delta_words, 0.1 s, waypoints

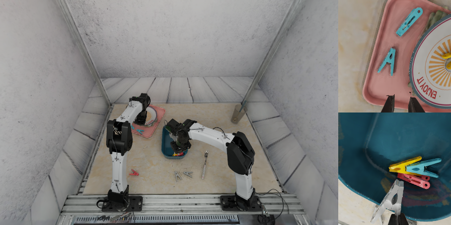R 47 778 390, -14 99 -1, 88 12 45, 4. L -201 772 600, -19 97 18, 8 -16 98, 15. Camera 879, -1 74 67, 100 1 0

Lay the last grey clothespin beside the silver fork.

R right 30 up 23 near 11 tipaway 3 cw 3 tipleft 3 close 4 L right 2 up 1 near 1 tipaway 0 close 1
